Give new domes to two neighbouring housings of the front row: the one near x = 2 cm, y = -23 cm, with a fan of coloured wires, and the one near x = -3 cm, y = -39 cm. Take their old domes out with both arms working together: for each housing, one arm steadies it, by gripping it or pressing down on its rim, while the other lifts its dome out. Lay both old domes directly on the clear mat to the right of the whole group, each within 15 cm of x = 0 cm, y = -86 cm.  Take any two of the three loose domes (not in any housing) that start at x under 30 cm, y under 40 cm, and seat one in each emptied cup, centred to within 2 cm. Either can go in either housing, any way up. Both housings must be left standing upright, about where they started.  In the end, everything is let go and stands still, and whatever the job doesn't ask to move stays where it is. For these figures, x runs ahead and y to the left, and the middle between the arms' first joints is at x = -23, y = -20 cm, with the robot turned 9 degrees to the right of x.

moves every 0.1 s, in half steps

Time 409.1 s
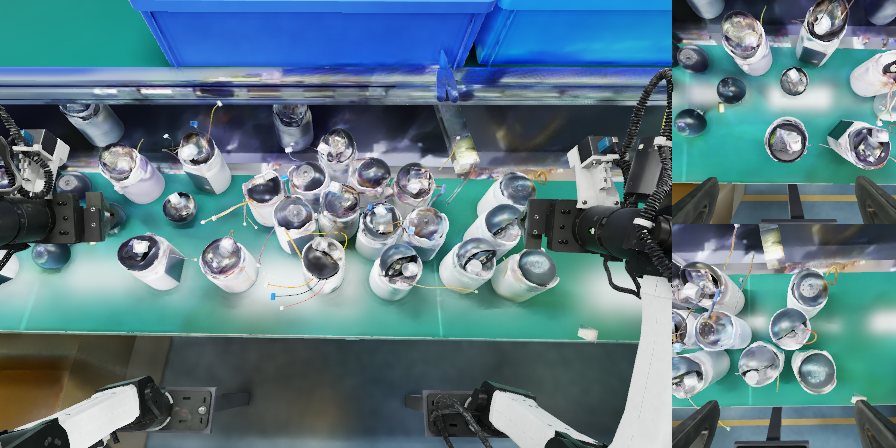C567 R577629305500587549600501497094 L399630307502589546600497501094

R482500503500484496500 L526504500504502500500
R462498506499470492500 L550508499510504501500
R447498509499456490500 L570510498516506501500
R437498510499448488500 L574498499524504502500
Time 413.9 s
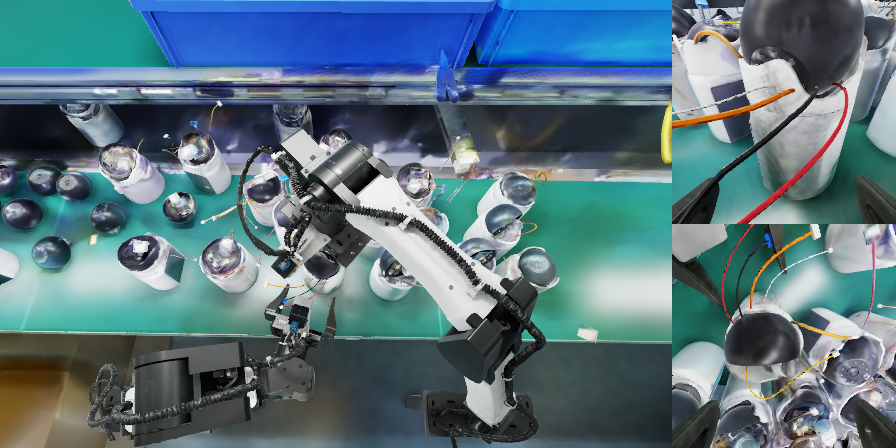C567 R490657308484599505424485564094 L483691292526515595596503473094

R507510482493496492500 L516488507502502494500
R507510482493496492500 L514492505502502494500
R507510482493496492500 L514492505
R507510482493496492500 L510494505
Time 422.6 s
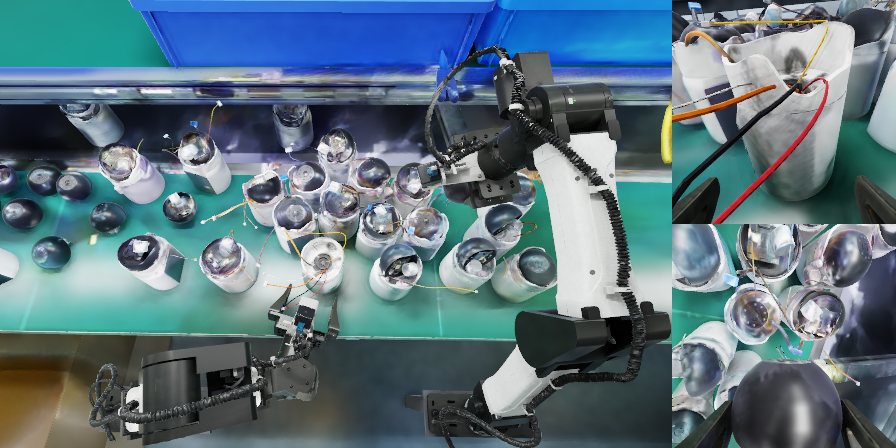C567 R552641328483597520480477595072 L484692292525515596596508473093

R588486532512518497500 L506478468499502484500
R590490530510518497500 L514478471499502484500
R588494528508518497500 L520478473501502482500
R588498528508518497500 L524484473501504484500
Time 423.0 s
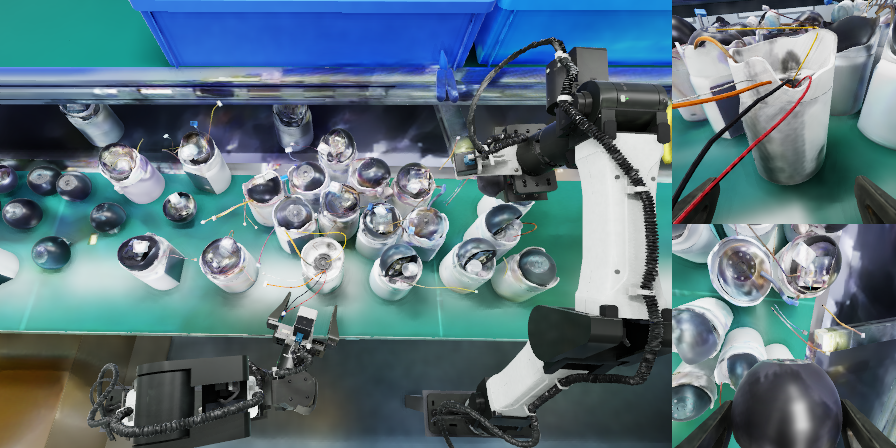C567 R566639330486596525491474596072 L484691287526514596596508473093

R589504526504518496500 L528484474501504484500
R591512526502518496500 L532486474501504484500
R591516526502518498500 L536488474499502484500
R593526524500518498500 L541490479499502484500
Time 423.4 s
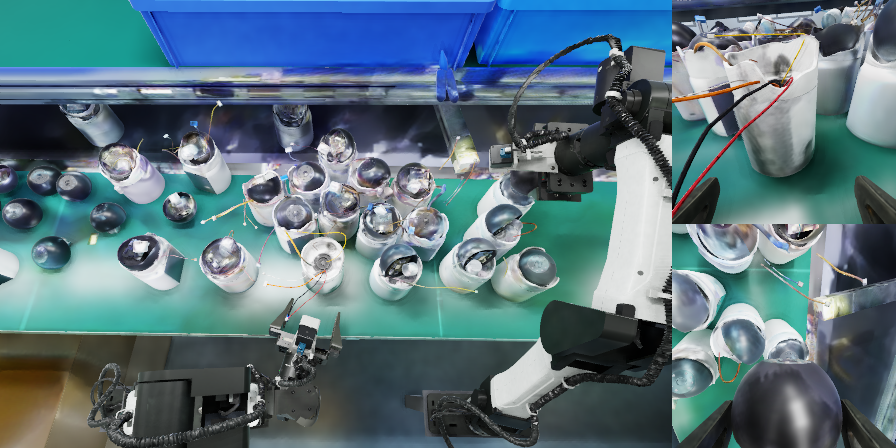C567 R580638330490596528503472596072 L486690284526512596596507473093

R593530524498518498500 L543492483499502486500
R593530524498518498500 L545494485499504486500
R595530524500518500500 L545498487499504488500
R595532520498518500500 L545502485499504490500
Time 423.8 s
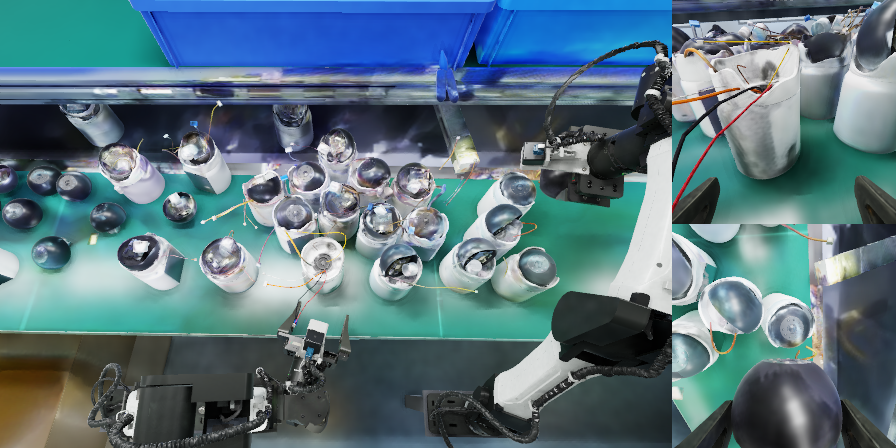C567 R592639330493596528513473596072 L490689283526511596596505473093

R595534516498518500500 L545504485501504490500
R593538516498516500500 L547504485501504490500
R591544512496516502500 L547504487499504492500
R591546512496516502500 L549500489499504490500
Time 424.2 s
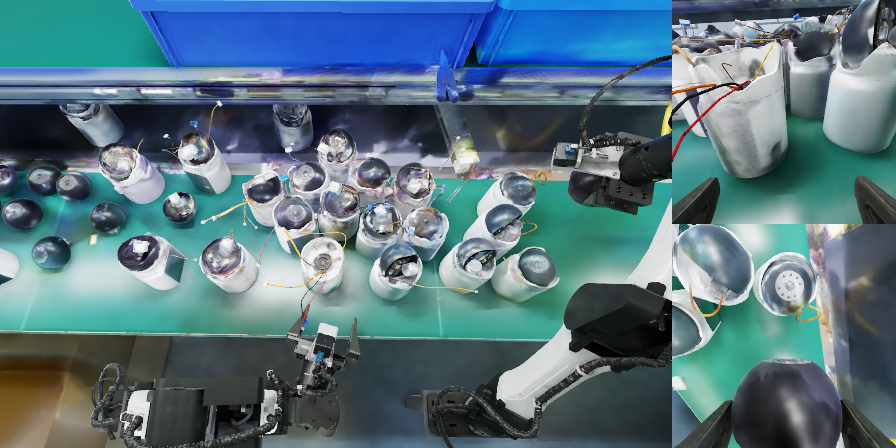C567 R608643328496596526525475594072 L495689281526510596596505474093

R592550510496516504500 L549500491499506492500
R590554508496516504500 L549504491499506492500
R588556506496518504500 L549506491500506494500
R586560505496518506500 L551506493500506494500
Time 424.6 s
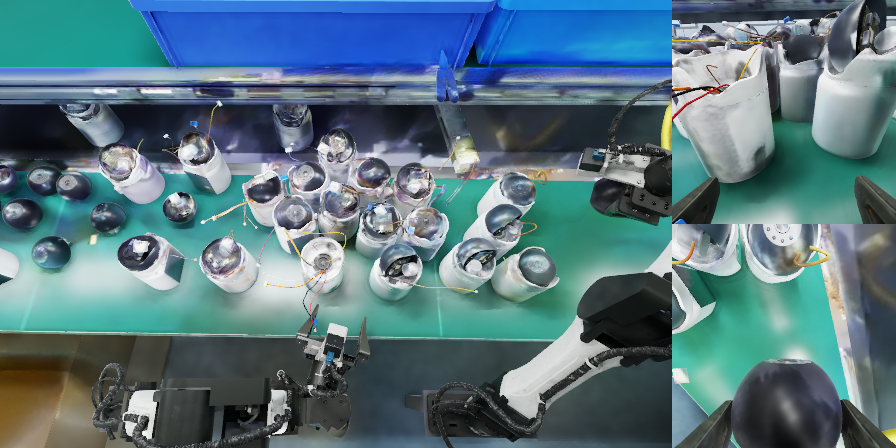C567 R620649326497597523536480591072 L499689282525509596597503474093

R588560508496518504500 L549504493500506494500
R590564506496518504500 L548502495498506494500
R588568502496518506500 L550500497498506494500
R584572497494518506500 L550504499498506496500
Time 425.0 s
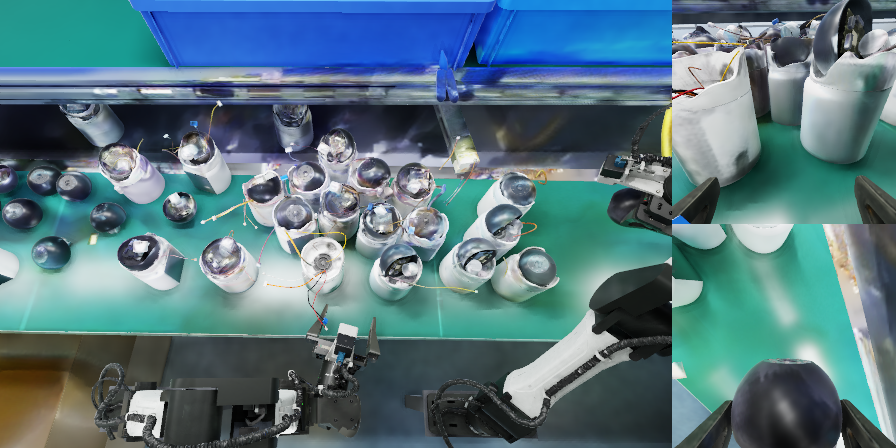C567 R632656323497598520545484588072 L504689282525508596597502474093

R582574495494518506500 L548508501498506496500
R580578495494520506500 L546510505500506498500
R579580493494520508500 L546508507500506498500
R577586491492522507500 L548506509498506498500
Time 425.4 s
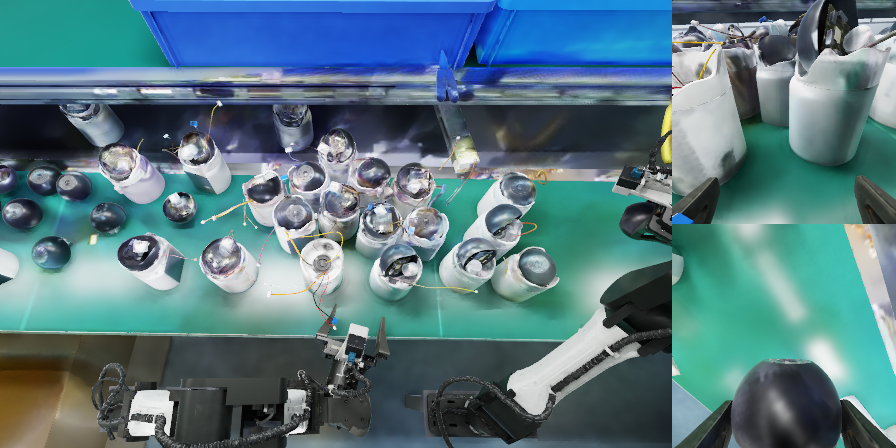C567 R643664320495598517554489584072 L508690282525508596597503474093

R573590489492522507500 L547504513498506496500
R559598486489520509500 L547506517498506496500
R551598489489516509500 L545510515498508498500
R540582497494512506500 L539512511498510498500
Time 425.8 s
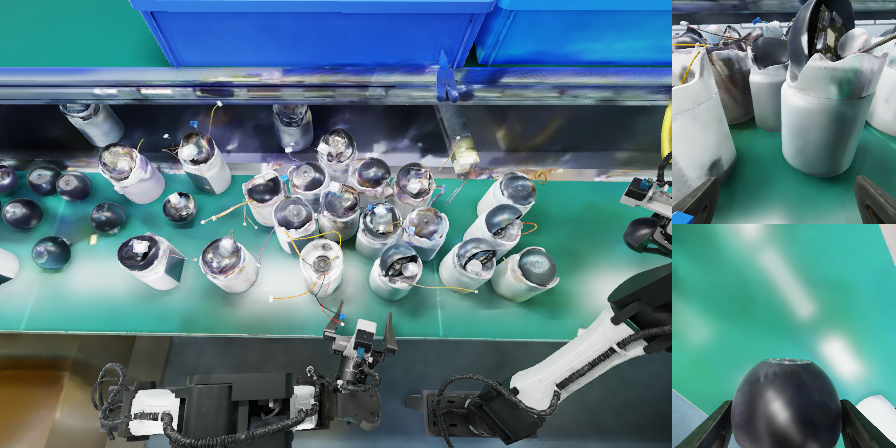C567 R649673317491599513561495579072 L511690284524507597597502476093

R528584502496508504500 L541508511498510498500
R522580505498506500500 L542508509498510496500
R518574507 L543506511498510496500
R523542511502504494500 L538508506498510496500
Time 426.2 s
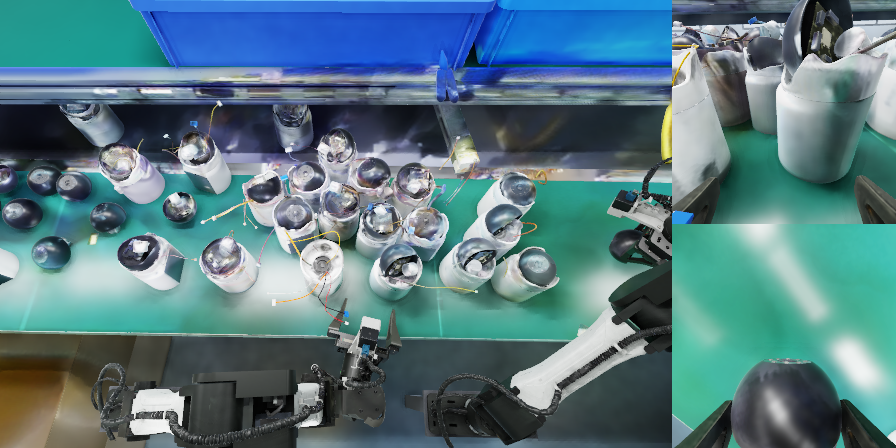C567 R649685316487599509562501578072 L513690285523507597597502477093

R525524514507504490500 L540508509498512496500
R523522511505504490500 L540508509498512498500
R518526507502504494500 L542508509498512496500
R518518507504504492500 L542506509496512496500
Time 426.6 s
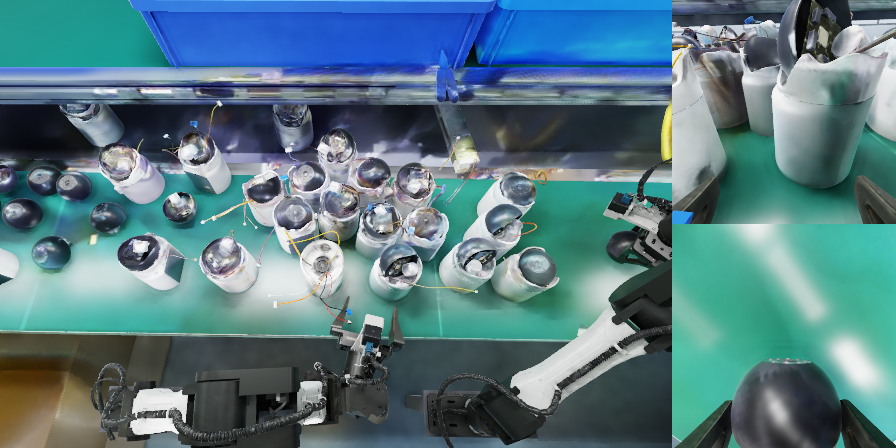C567 R650688317488599510562500578072 L515690286522507597597503478093

R518518507504504492500 L544508509496512496500
R516520505502504494500 L543508511496512496500
R518512505504504492500 L543508511498512494500
R518506507504502492522 L538510508498512496500
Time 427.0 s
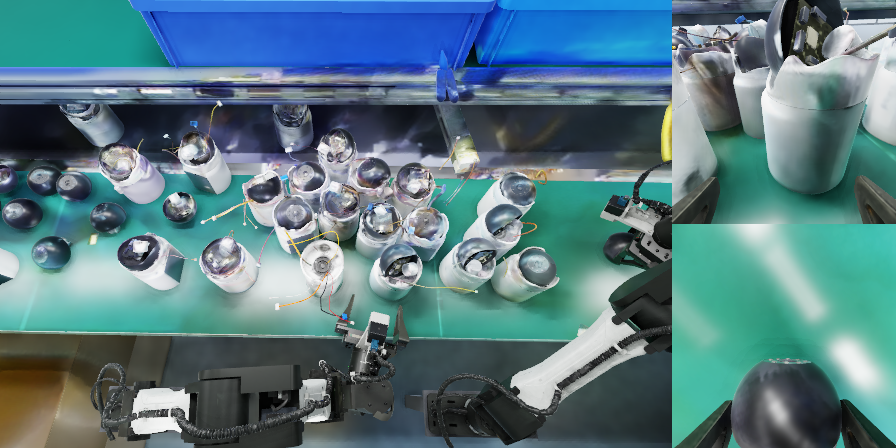C567 R650692317488599510562500578076 L517690287523507597597503477093

R514504503502502494522 L534508506498512496500
R516498505504502492513 L530504504498512494500
R516498505502502494500 L530502504499510492500
R514498503502502494500 L530502504499510492500
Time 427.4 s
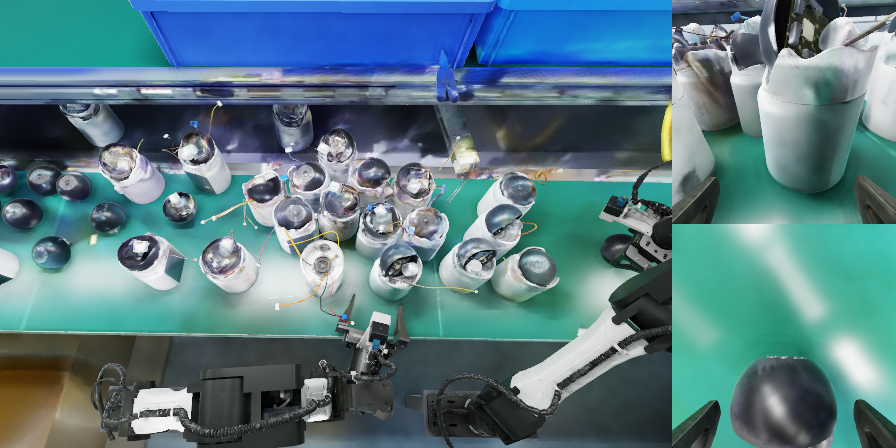C567 R650692317488599510562500578093 L518691288523507597597504476093

R514496503502502494500 L530502504499510492500
R514496503502502494500 L524500504499508492500
R512498501502502494500 L516498501498506494500
R508498501 L510494501498504494500
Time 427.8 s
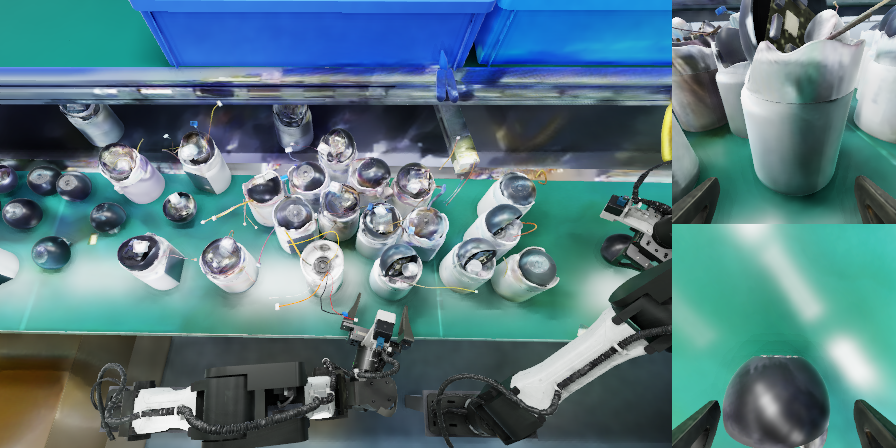C567 R651692318490599512562497578093 L520692288527508596596503473093

R506498498 L506494500498502494500
R502500496 L502494500
R500502494 L500494500
R498504494 L500494500
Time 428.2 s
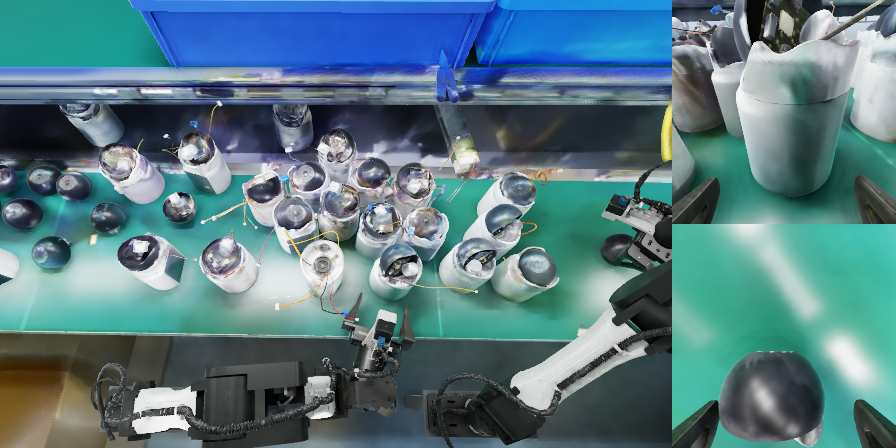C567 R652692318491599512563496578093 L521692288528508596596503472093

R498502496 L500494500
L500494500
L500496500
L500496500
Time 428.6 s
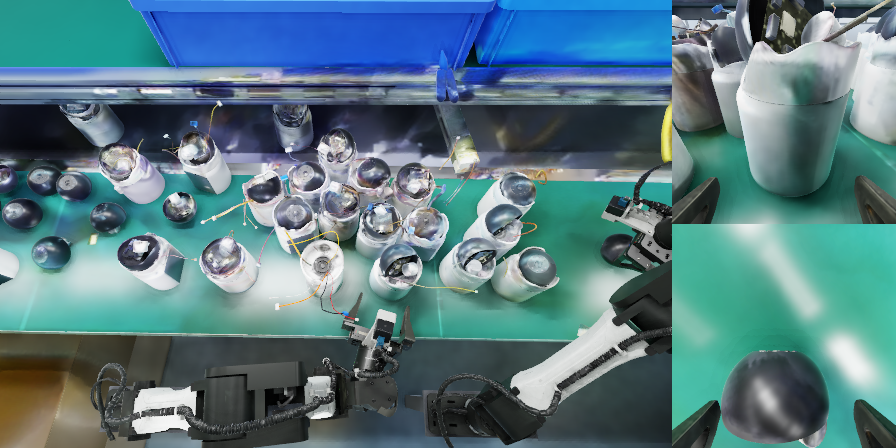C567 R652692317491599511563497578093 L521692288528508596596501472093

L500496500
hold
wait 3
R500468502
R500438502
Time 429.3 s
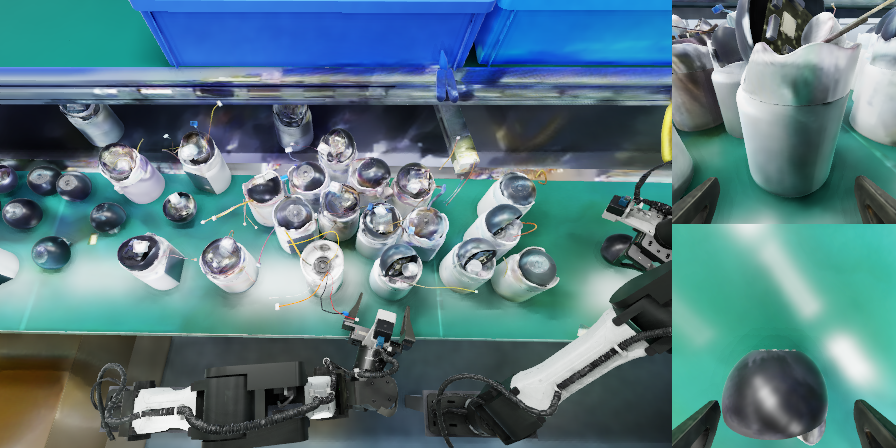C567 R652691317491599512563496578093 L521692288528508596596501472093

R492398505502504498500
R478384505502506498500
R440410498496510504500
R414430499494512508500
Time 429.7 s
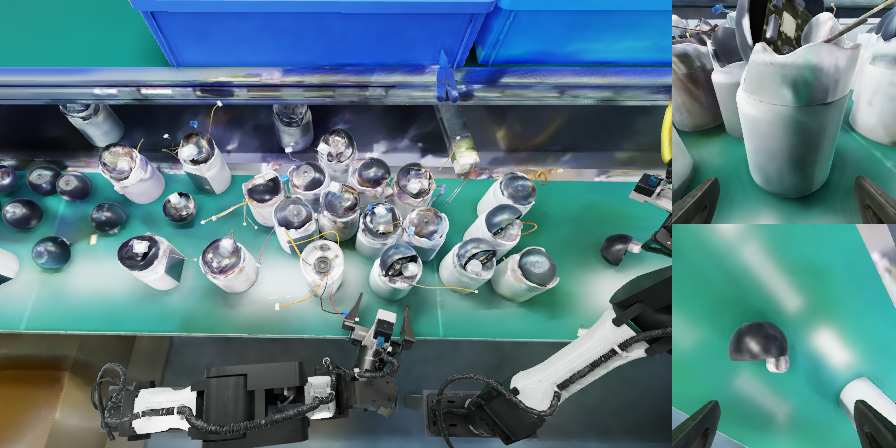C567 R653671319500598518566487574093 L521692288528508596596501472093

R396450501489510509500
R395454509492510507500
R401464510492510505500
R406472504492512505500
